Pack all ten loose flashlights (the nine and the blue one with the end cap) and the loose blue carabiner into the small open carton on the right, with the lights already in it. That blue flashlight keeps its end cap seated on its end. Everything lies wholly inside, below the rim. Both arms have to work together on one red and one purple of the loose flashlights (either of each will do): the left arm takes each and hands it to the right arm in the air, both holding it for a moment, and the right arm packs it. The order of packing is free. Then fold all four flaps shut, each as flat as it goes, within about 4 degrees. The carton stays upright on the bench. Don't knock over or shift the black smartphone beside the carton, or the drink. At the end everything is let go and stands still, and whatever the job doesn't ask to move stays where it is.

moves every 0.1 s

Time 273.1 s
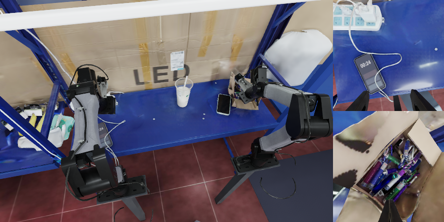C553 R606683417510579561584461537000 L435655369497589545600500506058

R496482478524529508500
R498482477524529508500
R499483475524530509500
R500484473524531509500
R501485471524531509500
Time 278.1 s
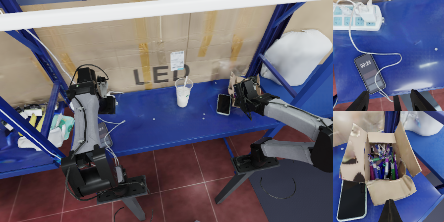C553 R601670403536561571592489462000 L435655369497589545600500506058

R491515515468491516500
R490517517470490518500
R491519520471491520500
R491522522472491521500
R491523523472491522500
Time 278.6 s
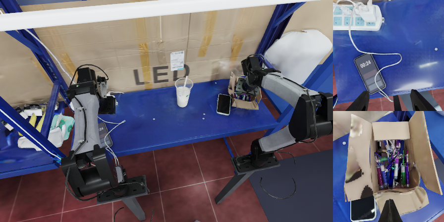C553 R602671418520583552594498467000 L435655369497589545600500506058

R490522523472491523500
R489527521474492522500
R488531515475493521500
R487530502479494517500
R487531493483495513500
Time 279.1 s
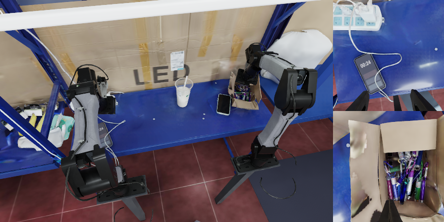C553 R603677432502594535595510470000 L435655369497589545600500506058

R488529488487496510500
R490530488489497508500
R492531490490498507500
R493530490491498506500
R494529491492498506500
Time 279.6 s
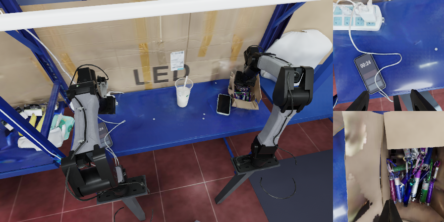C553 R601681432498595531595511471000 L435655369497589545600500506058

R494529491493498505500
R494528491493499505500
R494529491493499505500
R494528491493499505500
R495526491493499505500
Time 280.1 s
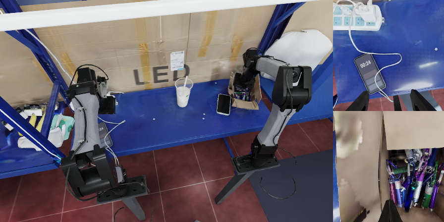C553 R601685433498595531595512472000 L435655369497589545600500506058

R494523490493499505500
R494520489493499505500
R494520488492499505500
R494520488492499505500
R495520487492499505500
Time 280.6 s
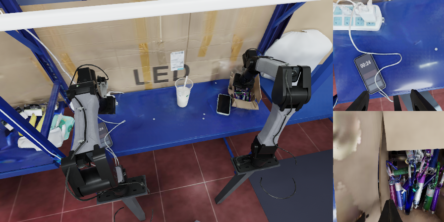C553 R601686433497595530595512472000 L435655369497589545600500506058

R495518488493499505500
R497511491495499503500
R498504496497500502500
R499501497
R500500497
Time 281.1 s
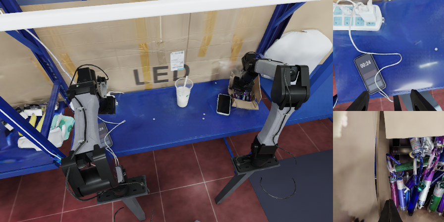C553 R600690431493596526595514472000 L435655369497589545600500506058

R501499498
R501499498
hold
hold
hold
R501498501
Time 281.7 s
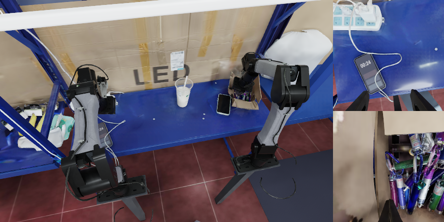C553 R600690430493597524595514472000 L435655369497589545600500506058

R500498502
R500498502
R500498502
R500498502
R500498502
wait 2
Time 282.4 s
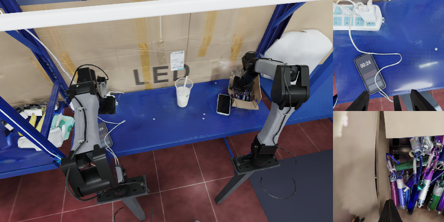C553 R600690430493597525595514472000 L435655369497589545600500506058

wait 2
R500504500
R500507501
R500507501
R500509500
R500509501
R500510502
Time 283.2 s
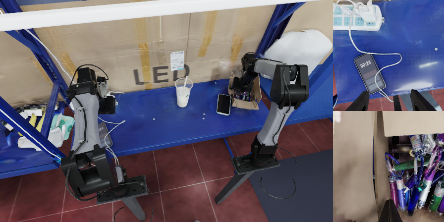C553 R600691430493597523595513471000 L435655369497589545600500506058

R500512502
R500513503
R500512503
R500513502
R500514501
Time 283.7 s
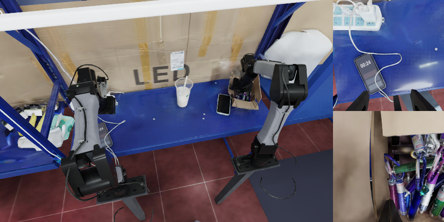C553 R600694431493597523595513471000 L435655369497589545600500506058

R500513501
R500514501
R500514502
R500512502
R500513502
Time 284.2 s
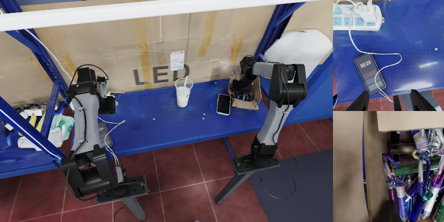C553 R600696430493597523595513471000 L435655369497589545600500506058

R500514502
R500513501
R500513501
R500513501
R500513501
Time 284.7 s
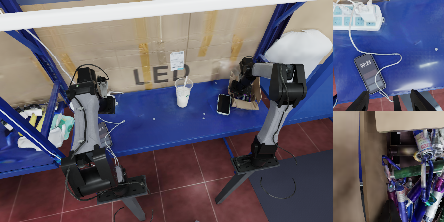C553 R600698431493597524595514471000 L435655369497589545600500506058

R500500500500500500500
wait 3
R500502500
R500504499
R501504498
R502505497
R504506496
R506506495
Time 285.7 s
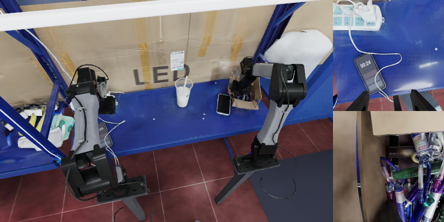C553 R600698431493597524595514471000 L435655369497589545600500506058

R507506494
R508506493
R508506493
R507505493
R507505492
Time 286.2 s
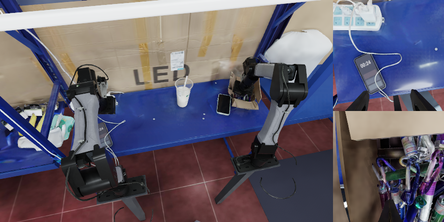C553 R603698431493597524594514470000 L435655369497589545600500506058

R507504492
R505503494
R504503494
R503503494
R503503494
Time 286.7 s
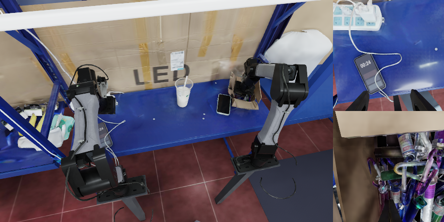C553 R604699430492597523594515470000 L435655369497589545600500506058

R504503495
R503502496
R503500497
R504498499
R504496500
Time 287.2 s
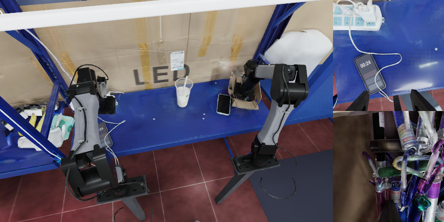C553 R604700428491597522595515471000 L435655369497589545600500506058

R504495502502500498500
R503495502
R502496502
R501497502
R500498502
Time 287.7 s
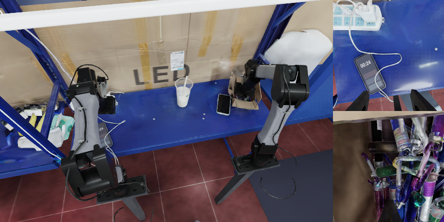C553 R605699428494597523595513471000 L435655369497589545600500506058

R499499502
R497499502
R497499502
R497499502
R497499502
R497499502
R497499502
R497499502
R497499502
R498499502
R498499502
R498492501
R498484501
R496481500499498501514
R493480496496496501508
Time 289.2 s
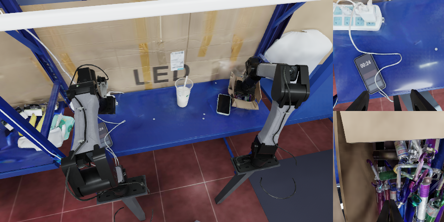C553 R605696431494596526595514472006 L435655369497589545600500506058

R491487490492494502509
R489495486490493502500
R488501484489493501500
R488505483489493501500
R489507484488493501500
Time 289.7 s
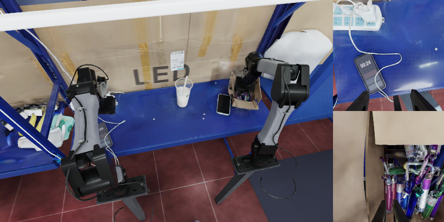C553 R603691431491597523596514476011 L435655369497589545600500506058

R492509485489494501500
R494511487490496501500
R495514486490497500500
R495514487491497500500
R495514488491498500500
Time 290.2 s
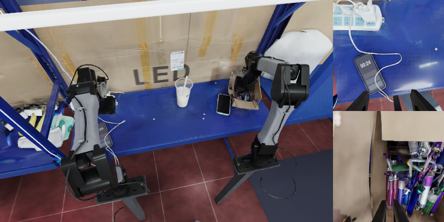C553 R602690430490597520597514479011 L435655369497589545600500506058

R496514489492498500500
R497512490493498500500
R499506493495499500500
R499502496
hold
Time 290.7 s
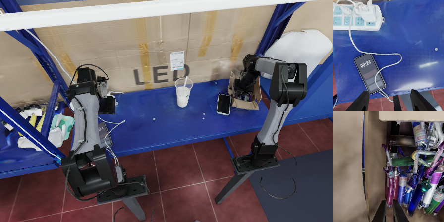C553 R601693427490599513597513479011 L435655369497589545600500506058

hold
hold
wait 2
R500500501501500500508
R501500501501500500508
hold
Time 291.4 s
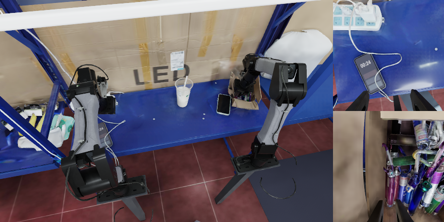C553 R601693427490599513597513479019 L435655369497589545600500506058

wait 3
R500503500
R500506500
R499507499
R499510499
R499512499
R499511500
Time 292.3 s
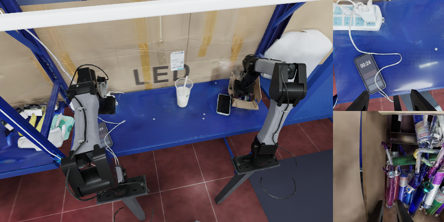C553 R601695427490599513597513480019 L435655369497589545600500506058

R499512500
R499513501
R499513501
R499514500
R499514500
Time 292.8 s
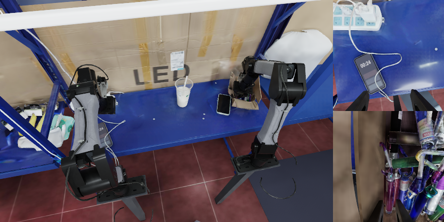C553 R601697427490599513597513480019 L435655369497589545600500506058

R499513500
R499514501
R499514501
R499513500
R499514500
